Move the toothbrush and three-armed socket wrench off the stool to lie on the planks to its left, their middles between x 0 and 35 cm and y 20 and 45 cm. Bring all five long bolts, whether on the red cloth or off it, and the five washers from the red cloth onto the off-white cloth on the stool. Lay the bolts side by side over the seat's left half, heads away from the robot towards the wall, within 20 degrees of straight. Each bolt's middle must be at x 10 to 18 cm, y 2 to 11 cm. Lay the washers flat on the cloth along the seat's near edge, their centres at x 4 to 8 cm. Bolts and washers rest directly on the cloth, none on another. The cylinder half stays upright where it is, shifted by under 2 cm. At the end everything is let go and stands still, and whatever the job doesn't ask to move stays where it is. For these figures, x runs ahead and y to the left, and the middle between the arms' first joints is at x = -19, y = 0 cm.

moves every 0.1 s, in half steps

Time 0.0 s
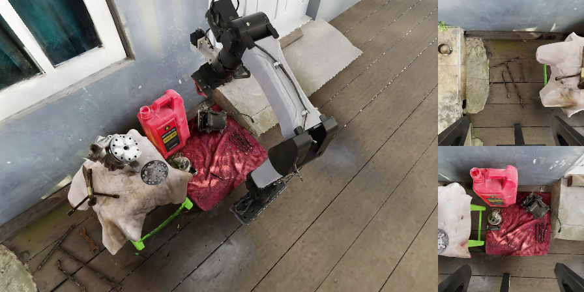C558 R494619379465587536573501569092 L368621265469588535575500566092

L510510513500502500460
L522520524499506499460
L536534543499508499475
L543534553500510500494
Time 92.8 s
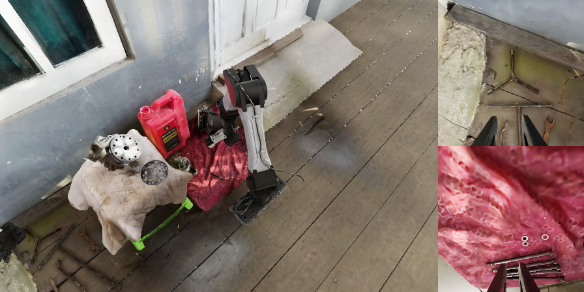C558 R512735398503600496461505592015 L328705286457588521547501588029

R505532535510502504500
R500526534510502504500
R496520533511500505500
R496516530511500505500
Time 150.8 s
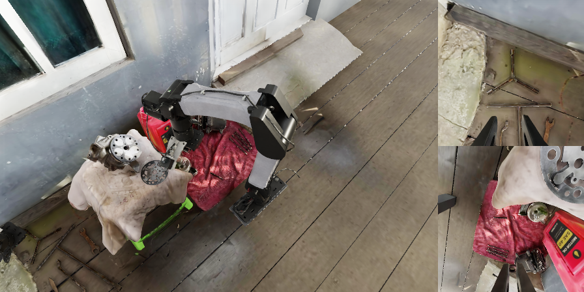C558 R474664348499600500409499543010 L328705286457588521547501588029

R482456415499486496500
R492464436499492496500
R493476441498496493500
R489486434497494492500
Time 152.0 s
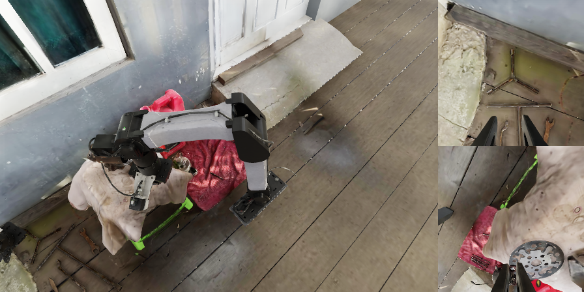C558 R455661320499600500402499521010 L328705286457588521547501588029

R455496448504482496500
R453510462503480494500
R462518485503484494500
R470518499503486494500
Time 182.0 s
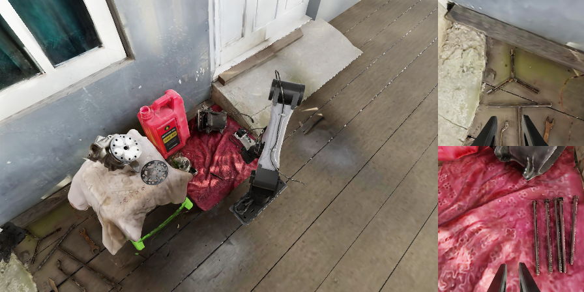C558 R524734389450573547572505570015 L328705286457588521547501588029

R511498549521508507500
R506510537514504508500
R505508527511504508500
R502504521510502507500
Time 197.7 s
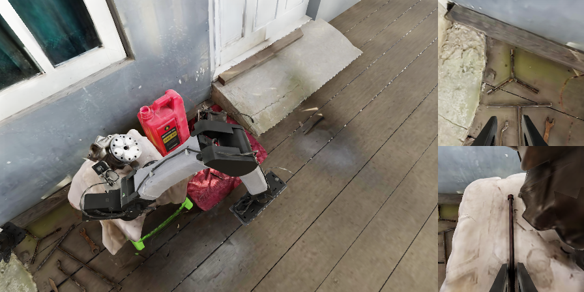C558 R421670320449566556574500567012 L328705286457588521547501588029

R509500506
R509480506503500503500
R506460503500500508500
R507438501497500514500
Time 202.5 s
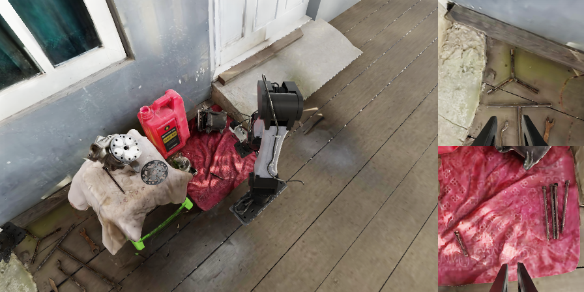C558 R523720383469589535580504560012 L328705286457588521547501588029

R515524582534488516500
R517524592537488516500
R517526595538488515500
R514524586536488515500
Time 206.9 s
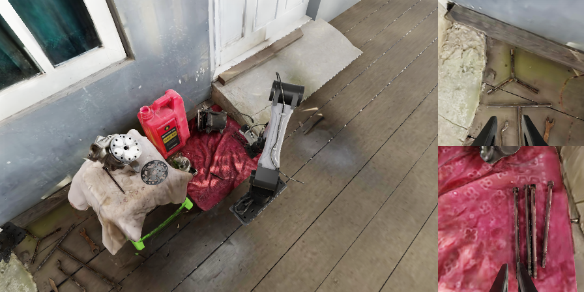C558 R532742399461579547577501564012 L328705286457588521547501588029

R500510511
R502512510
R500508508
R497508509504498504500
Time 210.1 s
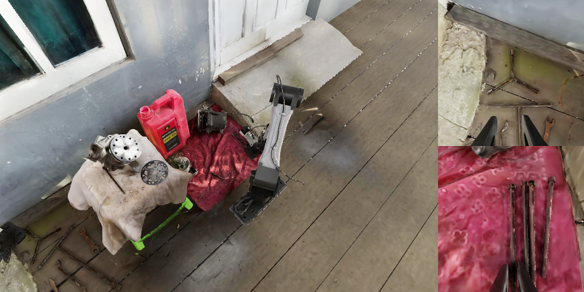C558 R533747401459577548577501564012 L328705286457588521547501588029

R500510500
R499504501
hold
hold
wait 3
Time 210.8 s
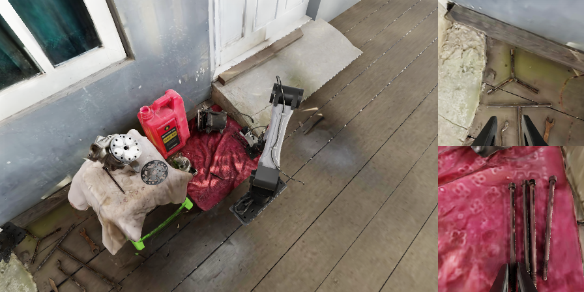C558 R532747401458577549577501564012 L328705286457588521547501588029

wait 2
R501504499
R501504499
R503504497499500499489
R503504497499500499489
R503504497
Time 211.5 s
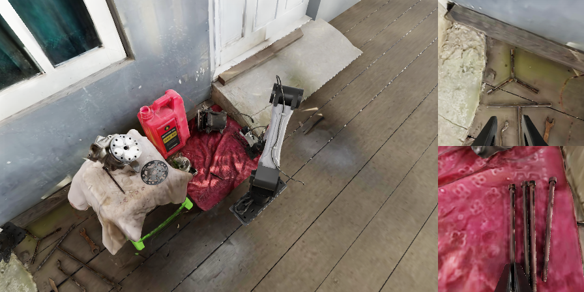C558 R532747401458577549577501564006 L328705286457588521547501588029

R503504497
R501504496
R501504496
R501502496
R503502497
R501504496
R501504496
R501504496
R501504496
R501504496
R501504496
R503502497
R501504496
R501502496
R501502496
R501504496
R501504496
R501502496
R501502496
R501504496
R501502496
R503504497
R501502496
R501502496
R501504496
R501504496
R501504496
R500494492494502500496
R498486484492502500496
R498468484492502500496
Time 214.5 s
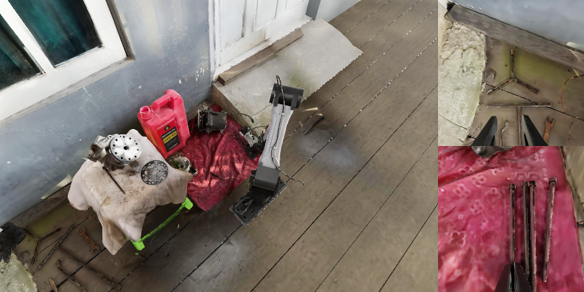C558 R532747401458576549576501565006 L328705286457588521547501588029

R498450487493502499496
R505432489
R513422490501500499496
R503410480
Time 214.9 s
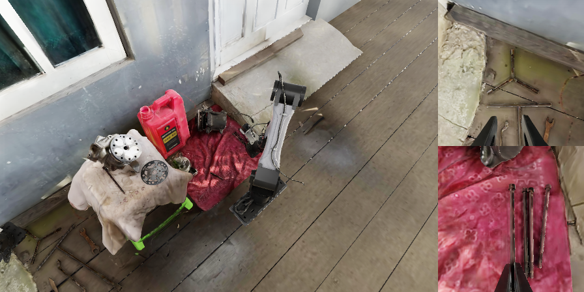C558 R533739400459578548577501564005 L328705286457588521547501588029

R491400466501496499496
R463388452500492500496
R444384448497490500496
R427388440494488500496
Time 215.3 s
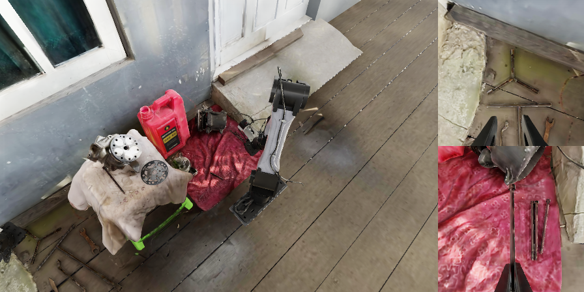C558 R528722393458577548573498568005 L328705286457588521547501588029

R423392439492490500496
R424398429486494500496
R428404422483496500496
R431410416479498502496
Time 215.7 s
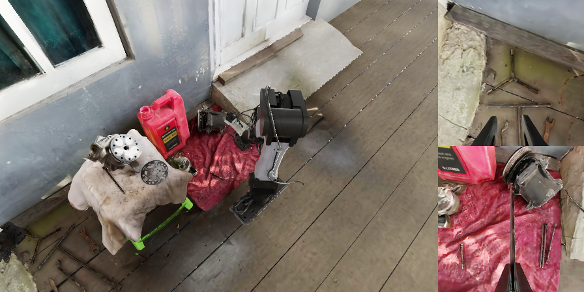C558 R516705389456576547566493575005 L328705286457588521547501588029

R432418409475500500496
R436424405472502498496
R439420410473502496496
R444410423479504496496
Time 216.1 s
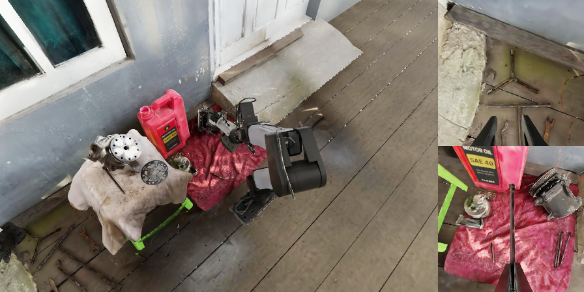C558 R501688377452579539558496581005 L328705286457588521547501588029

R445404427482504496496
R448408422483504495496
R451410419486504495496
R456414413489502495496
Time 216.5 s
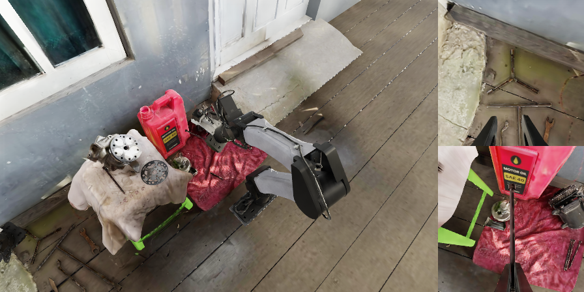C558 R488674365450582530550499587005 L328705286457588521547501588029

R459416413493502496496
R471430418494504497496
R479442427497506500496
R486448434499506501496
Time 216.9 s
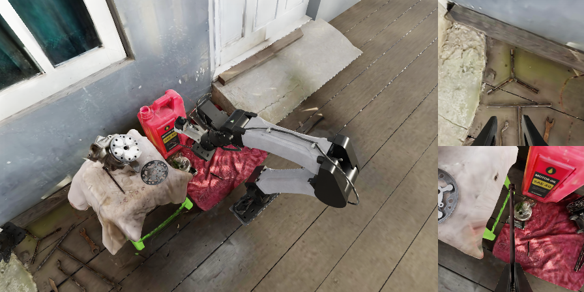C558 R480665350451584522541500591005 L328705286457588521547501588029

R486452434501504504496
R482452432504502507496
R482456432504502510496
R479458435504506513496
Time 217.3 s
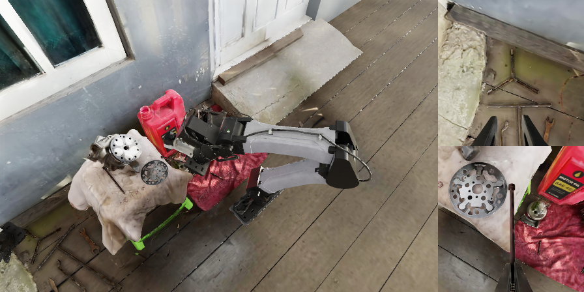C558 R476663337450585517532500595005 L328705286457588521547501588029

R475458440506508514496
R471460441503510514496
R462462447503516514496
R453462451503522514496
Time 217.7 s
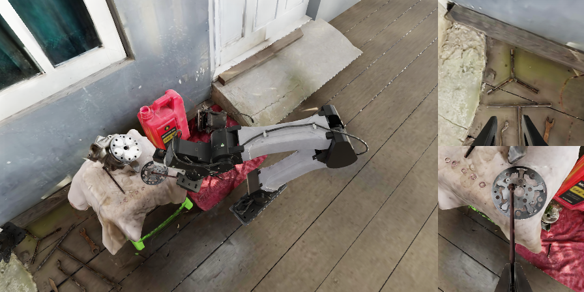C558 R470661322449585515526498597005 L328705286457588521547501588029

R447460451503524517496
R437458456503530520496
R430456460503534523496
R423454462502538524496
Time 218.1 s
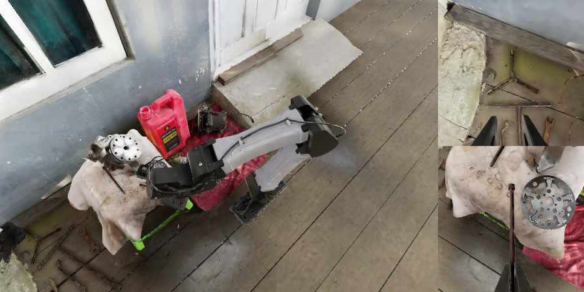C558 R462661311451585520530495595005 L328705286457588521547501588029

R420452462502540527496
R420452462502540527496
R422454463500540525496
R420458473502544524496
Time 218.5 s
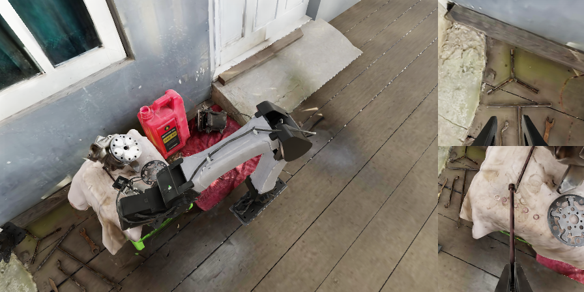C558 R449659302450582527542496590005 L328705286457588521547501588029

R422464483503548520496
R436470491504546515496
R444482521506548511496
R450492546507550510496
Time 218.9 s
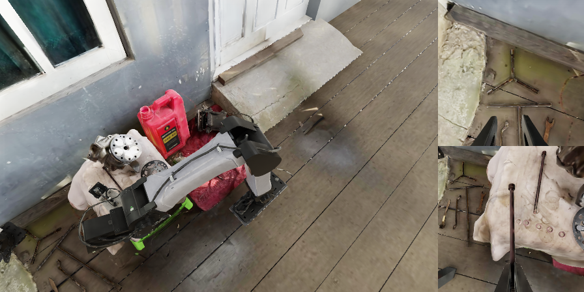C558 R436659297451580534556499583005 L328705286457588521547501588029

R464492554509544508496
R467504568509536508496
R471510573507526507496
R466512570509522508496
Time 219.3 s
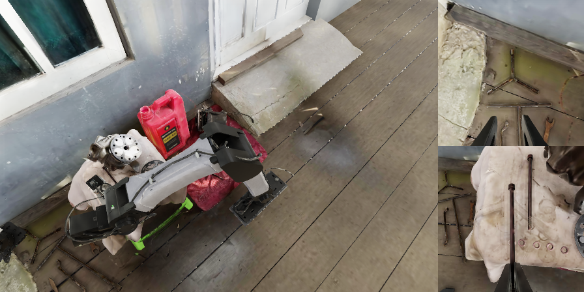C558 R430664304459581543569497572005 L328705286457588521547501588029

R467508557507516510496
R467506543507510510496
R469500537506506511496
R472500537507506510496
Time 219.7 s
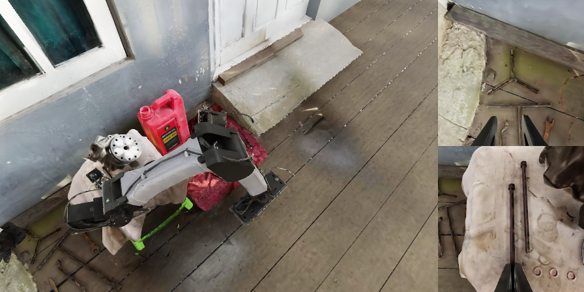C558 R426668309460580545572497569005 L328705286457588521547501588029

R475502534506506508496
R485500527506504506496
R488498524506504506496
R490498521507502504496
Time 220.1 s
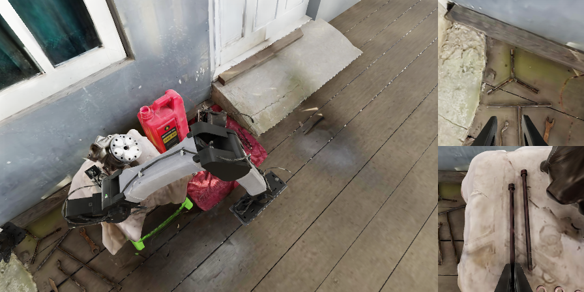C558 R422669312459579546573499568005 L328705286457588521547501588029

R490502524506504503496
R490504524506504503496
R490506527504504501496
R495506523
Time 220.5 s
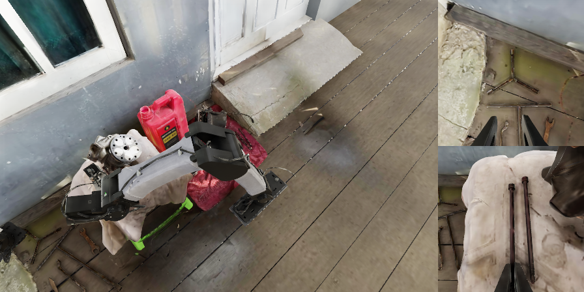C558 R420670314458578547574499568005 L328705286457588521547501588029

R499504518
R504504513
R504504510
R504504510
R504504510
R504504510
R504502510
R504504510
R506502508
R506502508
R507502507
R507502507
R507502507
R507502507
R507502507
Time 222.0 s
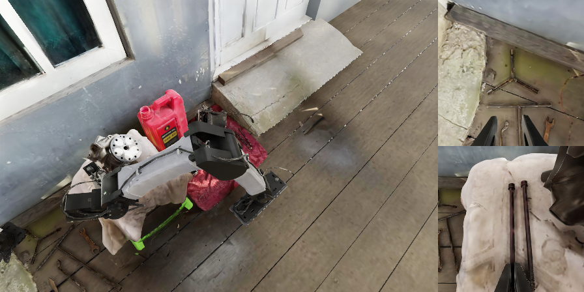C558 R420670315458578547574499567005 L328705286457588521547501588029

R507502507
R507502507
R506502506
R506502503
R506502503
R506502503
R506502503
R506502503
R506502503
R506502503
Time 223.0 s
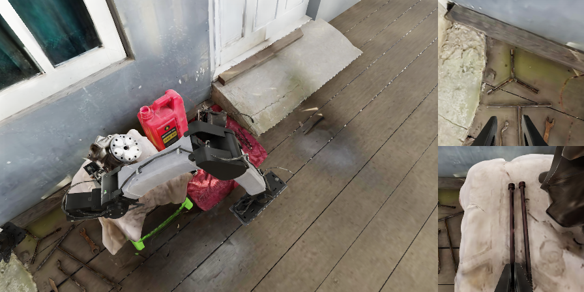C558 R420670316458577548574499567005 L328705286457588521547501588029

R504502501
hold
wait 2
R501500499500500500514
R501500499500500500507
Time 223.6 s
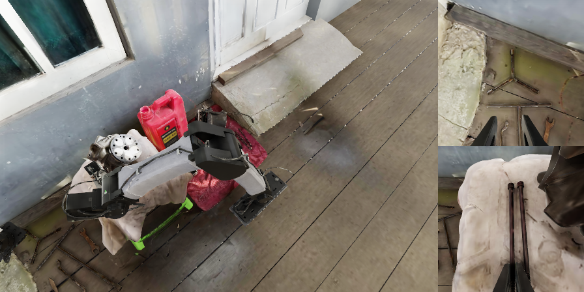C558 R420670317459577548575498567011 L328705286457588521547501588029

hold
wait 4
R500478497497500506500
R500458497495500511500
R500434497495500517500
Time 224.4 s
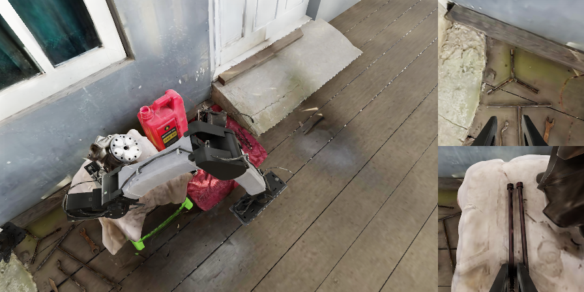C558 R420670317459577548575498567012 L328705286457588521547501588029

R501412499493500524500
R517410491492498517500
R532420484490498507500
R558438484491494494500
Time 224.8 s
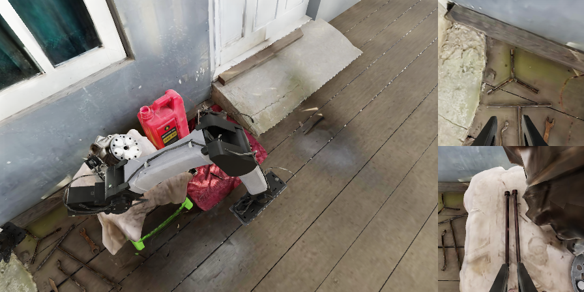C558 R424663317457577546574501567012 L328705286457588521547501588029

R579452485490494485500
R571454485491494489500
R575458503491494494500
R577466522491496497500
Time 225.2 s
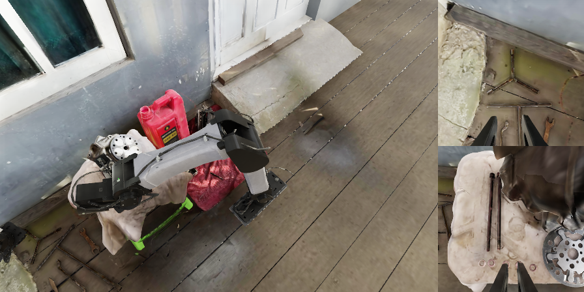C558 R433661316462582543572497569012 L328705286457588521547501588029

R581472534493494499500
R571466544493494502500
R567468551494492506500
R563470550494492506500
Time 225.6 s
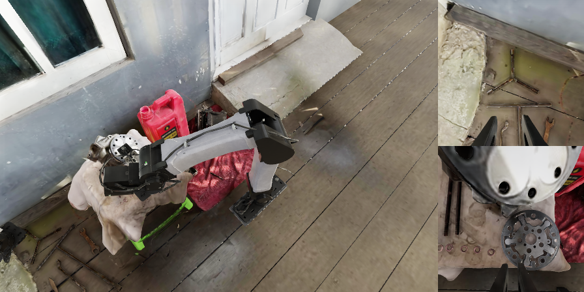C558 R449661324467585540571494570012 L328705286457588521547501588029

R560474550496490507500
R550474549496490510500
R547476552496490510500
R539478555496492513500
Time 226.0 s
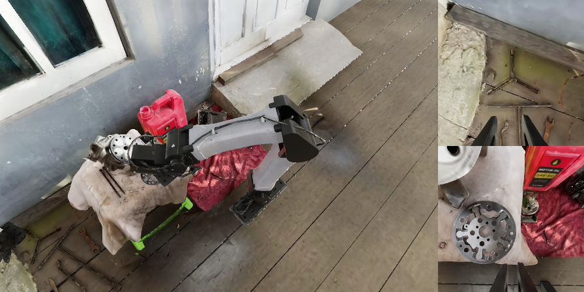C558 R462662334471588539571493570012 L328705286457588521547501588029

R533478555497492514500
R530480555499492516500
R526482559500492517500
R524482562500492517500
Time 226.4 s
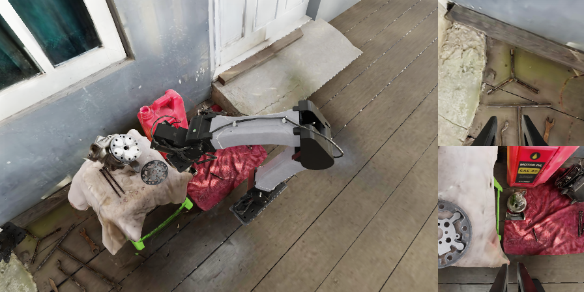C558 R471664343473589537573494569012 L328705286457588521547501588029

R519484563502492518500
R516486563503492517500
R514490563505492518500
R511490566506492520500
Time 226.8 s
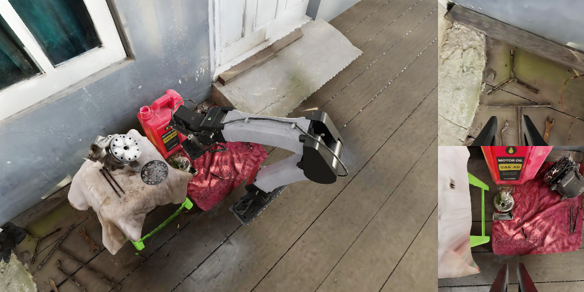C558 R482668356476590536576495565012 L328705286457588521547501588029

R511496566509492523500
R508498566512492522500
R507500568514490522500
R502502569516490524500
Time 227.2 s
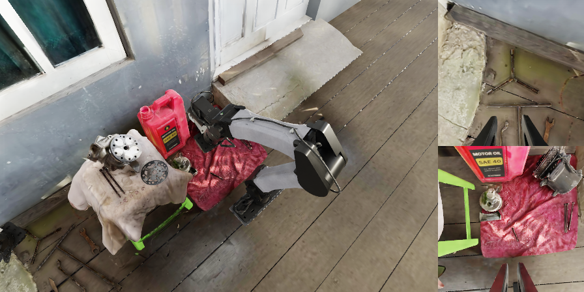C558 R489674364477591535578496562012 L328705286457588521547501588029

R502504572519492524500
R501504574522492524500
R501508576523492522500
R501512579523492522500
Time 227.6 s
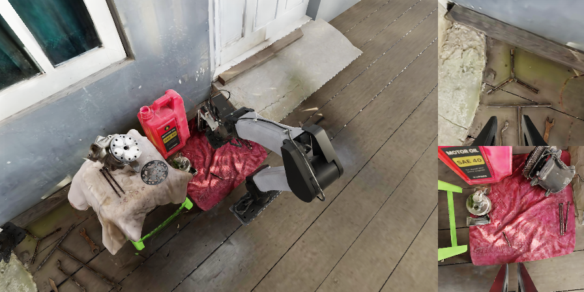C558 R498683372475590536581498559012 L328705286457588521547501588029

R503516581524492521500
R503516581527492521500
R503516583529492519500
R504514588530494521500
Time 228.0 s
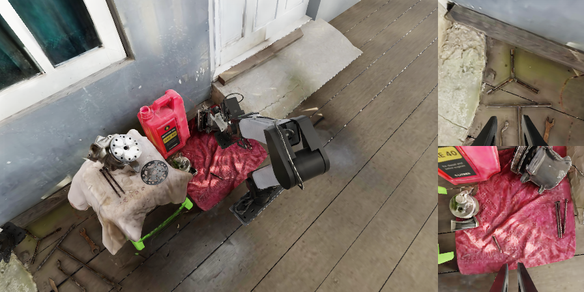C558 R504692378474589537582500557012 L328705286457588521547501588029

R506514592531494519500
R507514593534494519500
R506514595536494518500
R508512597537494516500
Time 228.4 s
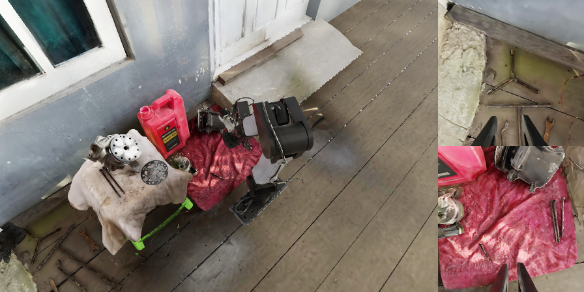C558 R511704385473588539585503553012 L328705286457588521547501588029

R511512600537496516500
R514510603538496515500
R516512602537496514500
R518512604538496512500
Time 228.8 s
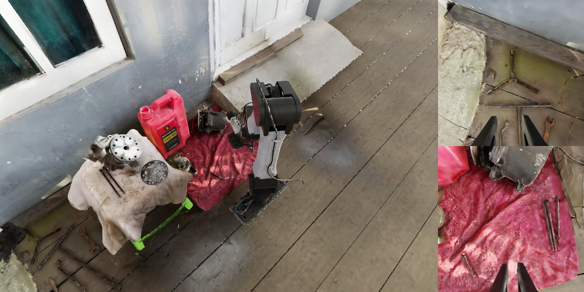C558 R516713391471586542587505550012 L328705286457588521547501588029

R520508611540496511500
R522506621543496511500
R523504626544496509500
R524508621543496508500
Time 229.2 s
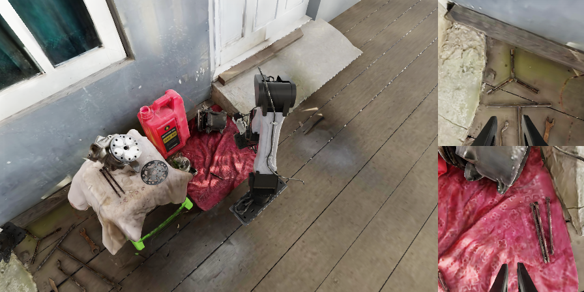C558 R523724399471584546588505546012 L328705286457588521547501588029

R526514614540496508500
R526518609538494507500
R524518601537494505500
R515500587534494505500
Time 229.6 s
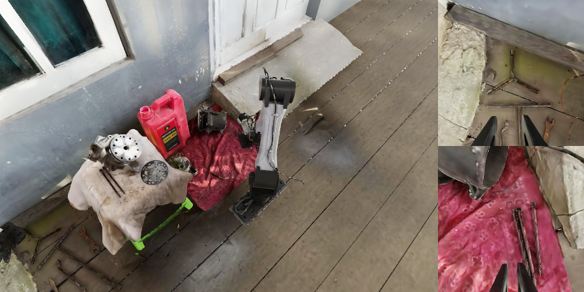C558 R528734407470581551590505544012 L328705286457588521547501588029

R508496578531492505500
R504496571530490504500
R504502565527490504500
R502500558525492502500
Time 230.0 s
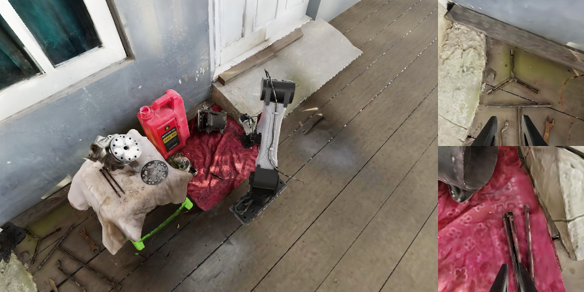C558 R530739410469579553589504545012 L328705286457588521547501588029

R502494555524492504500
R501488557525492502500
R502486555524492504500
R501488554523492503500
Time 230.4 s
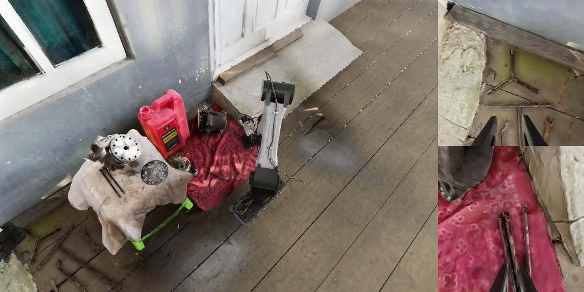C558 R531742412469578554589504546012 L328705286457588521547501588029

R502488552523492503500
R501490551523492503500
R499484547523494503500
R498478545523494503500
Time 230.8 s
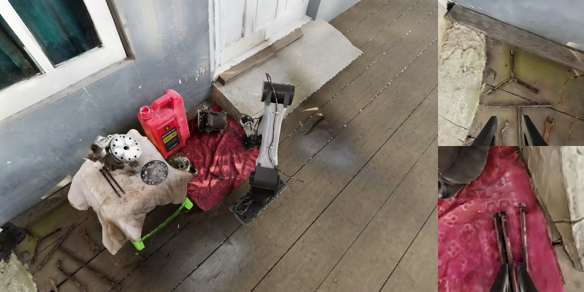C558 R531745412468578554589504546012 L328705286457588521547501588029

R498474545523494503500
R498474545523494503500
R498474542520494503500
R498474542520494503500
